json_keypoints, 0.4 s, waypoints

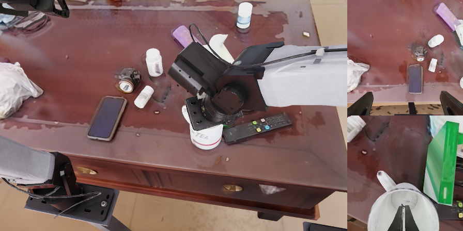R 218 20 94, 43 21 -88, 45 -89 1, 5. L 278 356 303, 48 0 -88, 1 -100 1, 92. Camera -109 -10 554, 55 18 -81, 19 -98 -9
{"right": {"points": [165.9, -5.6, 199.0, 211.8, 30.9, 93.5, 223.3, 8.3, 93.7]}, "left": {"points": [220.8, 355.9, 408.8, 278.8, 299.5, 303.9, 277.5, 411.7, 302.9]}}

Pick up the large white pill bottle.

{"right": {"points": [167.7, -8.1, 225.3, 209.9, 35.0, 119.6, 227.9, -1.1, 119.8]}, "left": {"points": [237.1, 354.1, 377.5, 289.1, 282.7, 278.8, 310.0, 392.8, 273.9]}}
